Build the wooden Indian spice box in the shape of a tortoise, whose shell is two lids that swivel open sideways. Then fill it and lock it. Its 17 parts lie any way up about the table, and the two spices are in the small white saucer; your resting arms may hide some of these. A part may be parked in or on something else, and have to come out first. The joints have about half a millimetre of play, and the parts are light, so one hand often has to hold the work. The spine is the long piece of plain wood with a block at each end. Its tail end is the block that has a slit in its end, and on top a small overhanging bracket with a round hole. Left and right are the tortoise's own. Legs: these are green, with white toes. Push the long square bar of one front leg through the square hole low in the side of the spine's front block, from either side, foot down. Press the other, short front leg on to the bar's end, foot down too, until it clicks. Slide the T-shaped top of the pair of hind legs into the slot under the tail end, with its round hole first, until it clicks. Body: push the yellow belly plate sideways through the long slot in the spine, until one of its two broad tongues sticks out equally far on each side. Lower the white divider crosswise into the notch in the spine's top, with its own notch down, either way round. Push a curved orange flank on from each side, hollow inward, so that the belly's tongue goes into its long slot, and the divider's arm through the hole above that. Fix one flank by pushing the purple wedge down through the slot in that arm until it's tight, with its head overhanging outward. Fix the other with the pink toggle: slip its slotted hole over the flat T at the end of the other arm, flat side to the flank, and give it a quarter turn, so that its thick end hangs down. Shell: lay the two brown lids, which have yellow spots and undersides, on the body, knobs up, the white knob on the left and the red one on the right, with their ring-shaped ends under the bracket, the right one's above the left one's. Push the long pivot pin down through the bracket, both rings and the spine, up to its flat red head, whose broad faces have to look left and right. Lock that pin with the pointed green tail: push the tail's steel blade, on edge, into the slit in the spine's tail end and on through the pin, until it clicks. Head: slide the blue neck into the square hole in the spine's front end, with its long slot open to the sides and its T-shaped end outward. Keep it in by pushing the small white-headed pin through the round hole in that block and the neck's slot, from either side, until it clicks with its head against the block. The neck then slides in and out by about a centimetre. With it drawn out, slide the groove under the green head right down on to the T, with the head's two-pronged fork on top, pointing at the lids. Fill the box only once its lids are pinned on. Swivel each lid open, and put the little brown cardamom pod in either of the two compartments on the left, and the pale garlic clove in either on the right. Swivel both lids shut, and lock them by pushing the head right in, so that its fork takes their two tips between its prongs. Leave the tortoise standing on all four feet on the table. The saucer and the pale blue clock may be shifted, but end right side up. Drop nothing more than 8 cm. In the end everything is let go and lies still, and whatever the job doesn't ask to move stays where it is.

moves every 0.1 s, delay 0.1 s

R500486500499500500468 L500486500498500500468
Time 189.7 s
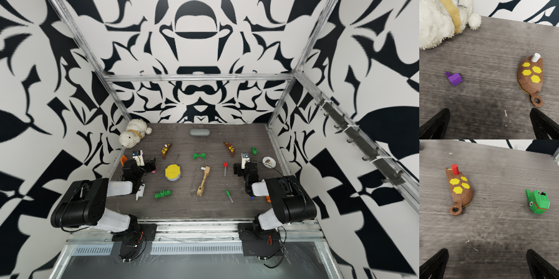C551 R556693358504553585599489503092 L400687360493547588599491512092

R501472500498500501468 L499472500497501500468
R501452501498501501483 L499452501496501501482
R500441502497501502500 L499439503496502501500
R501448496491501502500 L506452494487504502500
R503461489484501503500 L512470483479505502500
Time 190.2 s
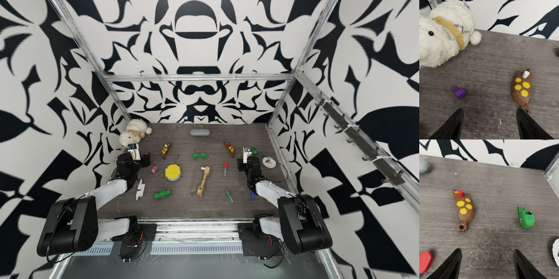C551 R555672360502550587599489503060 L400667362493546589599492512060

R505473482477502504500 L517484475472506502500
R507478478474502505500 L518488470470507503500
R507480476472502506500 L516486469471506503500
R507480474472502506500 L514483468472505504500
R505484474474502506500 L512484469475504504500
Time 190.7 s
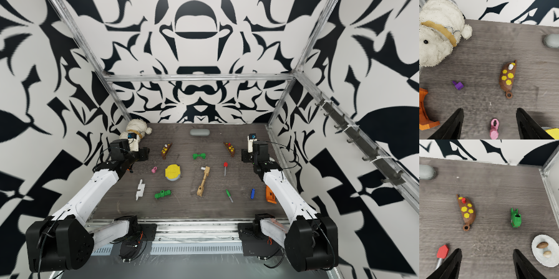C551 R558656359501568574600494503060 L407656357499568573600496505060

R504490475475501506500 L510488472477504504500
R502501477480501504500 L504500477481502503500
R501505482486501503500 L500506482486501503500
R499507486491501502500 L498507487492501502500
R499504492495501502500 L498502493496501502500
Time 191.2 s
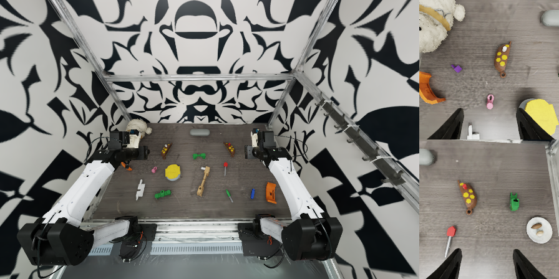C551 R559653353499581558600498503060 L410653351500581559600498502060

R500499497 L499499497
R500497499 L499498499
R500496500 L499497500
R500497501 L499496501
L499496502
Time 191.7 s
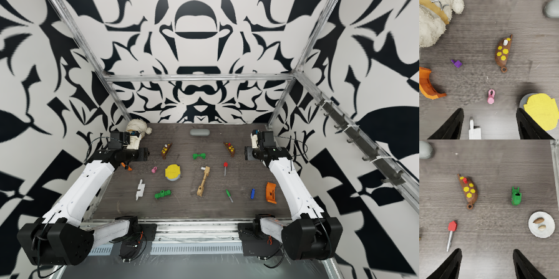C551 R559653352498582557600500503060 L409653350500582558600499501060

L500497501
hold
hold
hold
R492502494495499499480 L509503494494501500480
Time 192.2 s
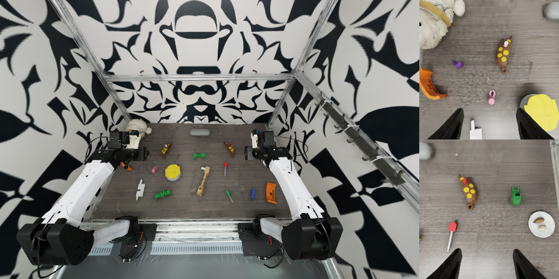C551 R559653352498582557600500502060 L409652350499581558600500501060

R484505488490497499480 L517506487488502500480
R476509480483496498489 L526510480482503500489
R472513474479495497500 L527514474478502501500
R481513476482498497500 L518514476481500501500
R486512475483499497500 L514513476482499501500
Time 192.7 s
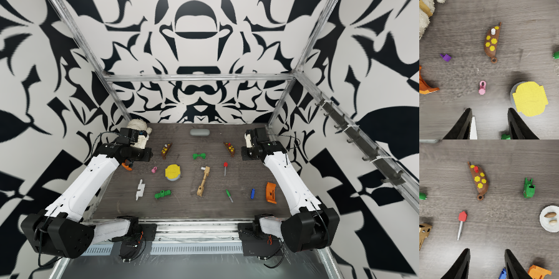C551 R549654348495590543600502509040 L420654346503590544600501493040

R489511476484499496500 L511511477484498501500
R487509478485498496500 L512510479485499500500
R489509480487498497500 L512509481486499500500
R492508482489499497500 L509509483487499500500
R494506484490500497500 L508507486489498500500
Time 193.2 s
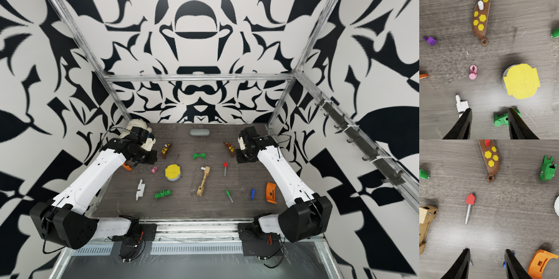C551 R544657342495596528599502511040 L425656341502596529600501491040

R494505487491499497500 L507507487490498500500
R495505487492499497500 L507506487491498500500
R495505487492499497500 L507506488492499500500
R494505487493498497500 L507506488492499500500
R496504489494499498500 L504505490493498500500
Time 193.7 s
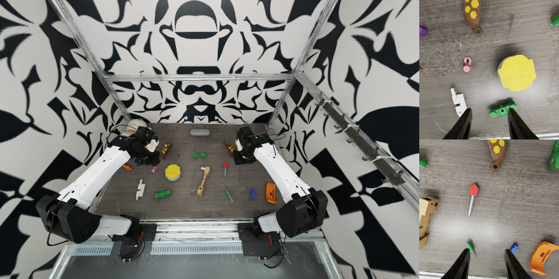C551 R541658340496598521599501512040 L428657338501597522599501489040

R499504491495499498500 L502505492494498499500
R501503493496499498500 L500504494495498499500
R500503494497499498500 L500504494496498499500
R500503494 L501503495497498499500
R500503495 L501503495497498499500
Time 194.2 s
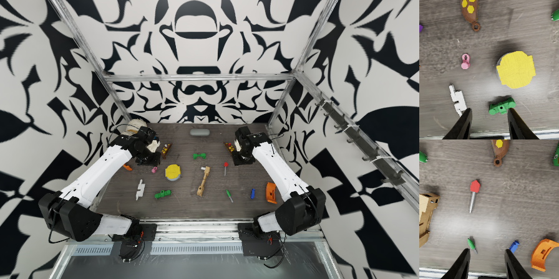C551 R541658339497598518599501512040 L428657337501598520599501490040

R501503495 L500503495497498499500
R501502497 L500503497
R501501498 L500503498
L500502499
hold
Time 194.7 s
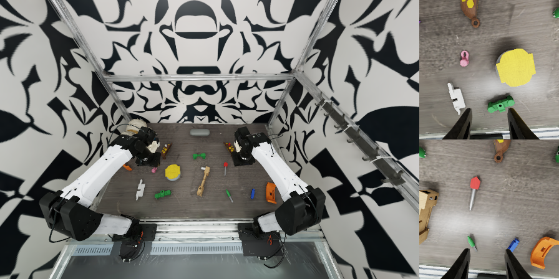C551 R540658338497599517599501513040 L428658336501598518600500491040

hold
hold
hold
hold
R489506502499503501500 L495506496498504499508
R477511505497506502500 L489512493496508498508
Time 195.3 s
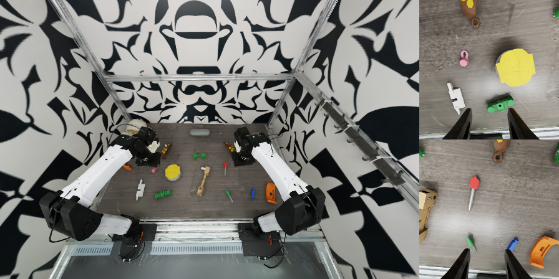C551 R540659337498599516599500512040 L429658336502598517600500491043

R466516506496509502500 L486517489495513497505
R461516509496512503500 L487517489496517496500
R462512510498514504500 L491513491499518495500
R462512509499515504500 L493510491501519493500
R461513506499515504500 L493509491502520492500
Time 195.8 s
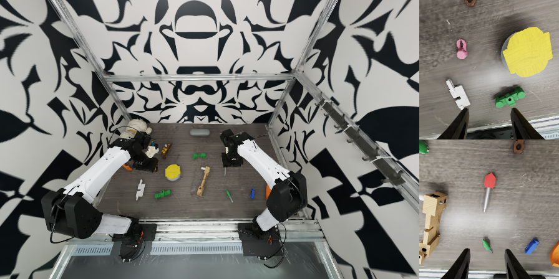C551 R526666338499600508600500503040 L423667331507600506597494478047

R461514504498514503500 L494509491503520492500
R461516501498514503500 L496509491503520491500
R461517500498515503500 L497510490504520490500
R462517498498514502500 L497509490505519490500
R461517496497514502500 L497509489506520489500
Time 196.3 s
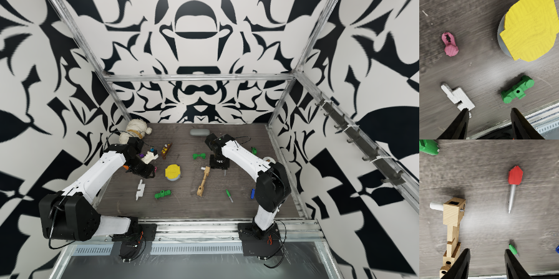C551 R511675337501600504599499490040 L419673325517598500590484460047

R461518494497514502500 L499508490507520489500
R465517492497514502500 L500507491507519489500
R469521491497513501500 L501509488509521488500
R472524492498512501500 L500511485510522486500
R480518496499509501500 L501512483513523484500
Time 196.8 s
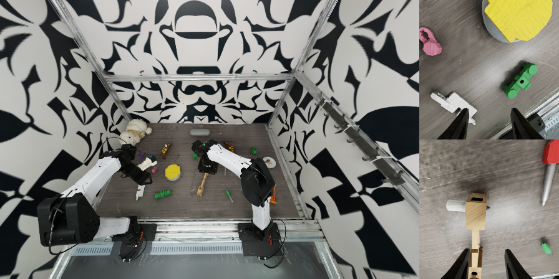C551 R498683334503600500597497478040 L416679319529596498579475443047

R488509499500507502500 L503511484515523484500
R495502501500505502500 L506509486518524484500
R498499501500503502500 L507507487520523484500
L509506488521522484500
L510506488523521484500
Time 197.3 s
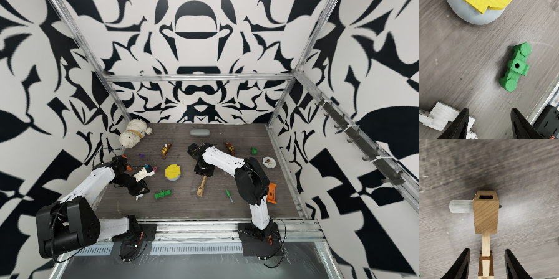C551 R495686333502600500596498473040 L415685311546589502559471425047

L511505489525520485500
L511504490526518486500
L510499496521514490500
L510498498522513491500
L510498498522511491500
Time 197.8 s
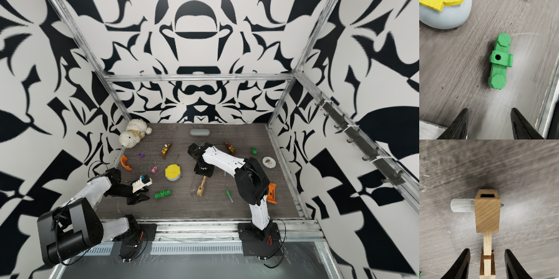C551 R495686333501600500596499472040 L417689306558581510541481411047

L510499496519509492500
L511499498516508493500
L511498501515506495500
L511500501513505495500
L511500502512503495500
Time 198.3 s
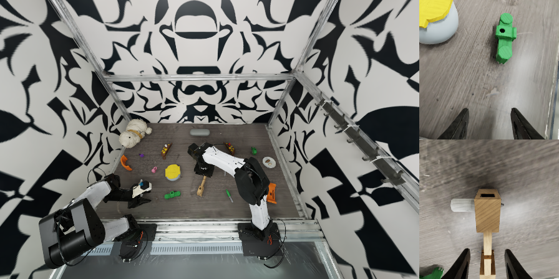C551 R495686333501600500596499472040 L420691304564575517533493406047

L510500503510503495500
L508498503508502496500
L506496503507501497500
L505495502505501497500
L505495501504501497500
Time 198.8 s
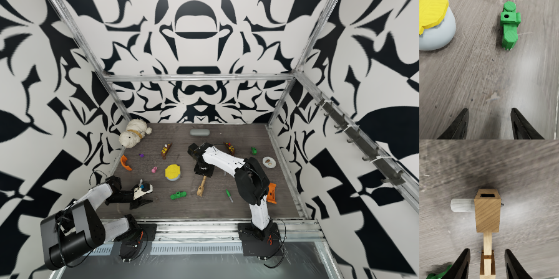C551 R495686333501600500596499472040 L421692304565573520532497405047

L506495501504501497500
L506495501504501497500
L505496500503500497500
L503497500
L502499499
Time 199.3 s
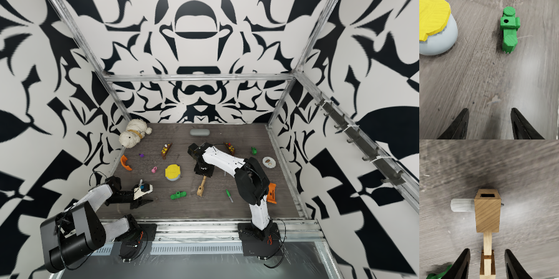C551 R495686333501600500596499472040 L422691305567571522531500405047

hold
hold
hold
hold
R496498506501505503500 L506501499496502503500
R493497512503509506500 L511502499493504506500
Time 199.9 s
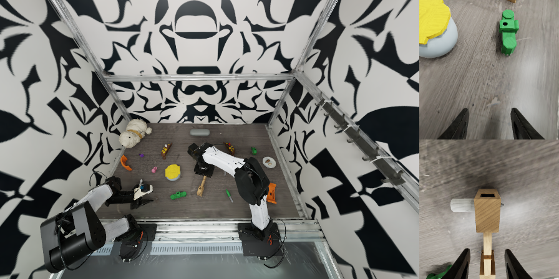C551 R495686333501600500596499472040 L423691305567571522531500405047

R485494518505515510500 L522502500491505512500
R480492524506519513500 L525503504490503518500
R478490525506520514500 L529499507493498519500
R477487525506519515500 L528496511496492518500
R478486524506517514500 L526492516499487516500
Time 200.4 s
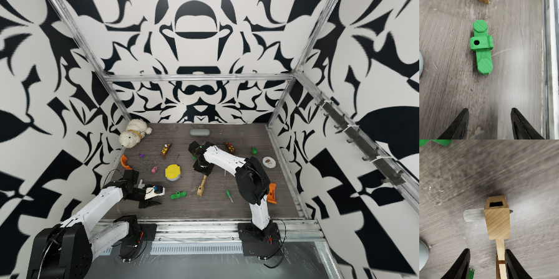C551 R491685338492600505589510455040 L438690300559581503513494401047

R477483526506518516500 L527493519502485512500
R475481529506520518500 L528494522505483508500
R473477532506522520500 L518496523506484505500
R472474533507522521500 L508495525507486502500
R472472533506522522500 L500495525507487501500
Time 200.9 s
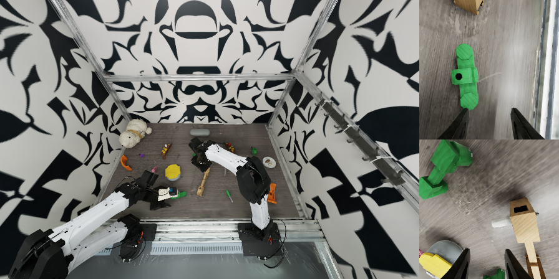C551 R484682346478597513573525437040 L448690299550586504519493402047

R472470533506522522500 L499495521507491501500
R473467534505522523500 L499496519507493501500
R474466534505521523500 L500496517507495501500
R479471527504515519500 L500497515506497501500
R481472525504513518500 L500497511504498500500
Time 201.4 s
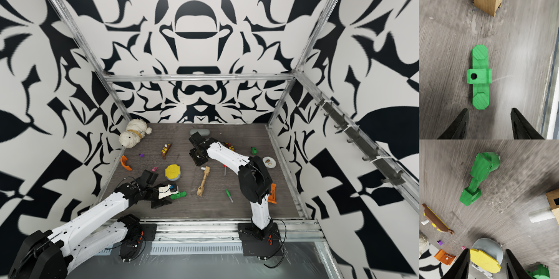C551 R477676355463590523549540423040 L448689302549587511526497403047

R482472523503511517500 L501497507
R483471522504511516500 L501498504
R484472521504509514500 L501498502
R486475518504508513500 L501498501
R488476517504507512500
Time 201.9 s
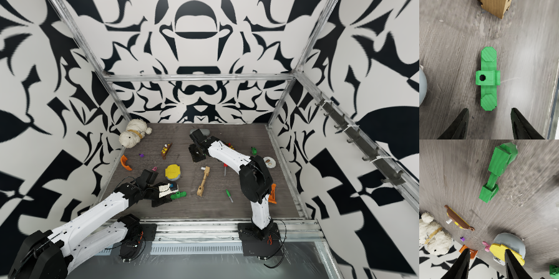C551 R474671359455585528534546418040 L448689304549586513527500404047

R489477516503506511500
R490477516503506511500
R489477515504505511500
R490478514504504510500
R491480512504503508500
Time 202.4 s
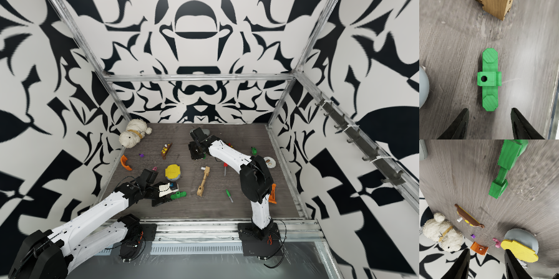C551 R472669362451581531526548416040 L448689304549586513527500404047

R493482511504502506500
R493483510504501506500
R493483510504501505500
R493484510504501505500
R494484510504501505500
